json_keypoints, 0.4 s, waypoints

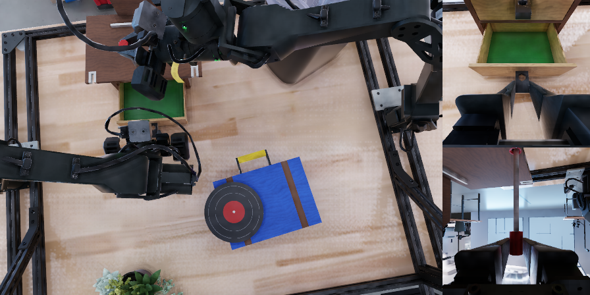R 166 124 232, 29 88 -37, -95 32 0, 17. L 52 134 35, 65 -6 -76, -8 -100 0, 22. Camera -121 -3 697, 17 -3 -98, -15 -99 0
{"right": {"points": [130.3, 18.4, 276.1, 183.0, 118.2, 231.5, 148.3, 129.9, 231.6]}, "left": {"points": [-26.6, 140.9, 125.9, 49.8, 113.1, 35.1, 53.3, 155.1, 35.0]}}

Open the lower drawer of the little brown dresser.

{"right": {"points": [130.5, 18.3, 276.1, 178.6, 119.7, 231.5, 152.9, 128.3, 231.6]}, "left": {"points": [-48.4, 142.2, 132.2, 20.5, 118.9, 35.2, 23.3, 153.5, 35.1]}}
